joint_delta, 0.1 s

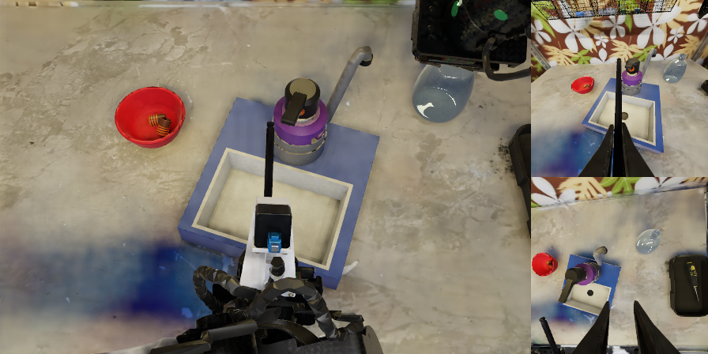R joints 18 103 118 -80 5 22, 387 -187 270, 40 5 -91, -7 -99 -8, 30. L joints -81 94 62 -33 -69 -60, 214 -2 177, 94 0 -33, -2 -100 -7, 10. Camera 4 0 696, 48 0 -88, 0 -100 0

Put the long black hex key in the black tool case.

R453473428565333459501 L514473452665488483490
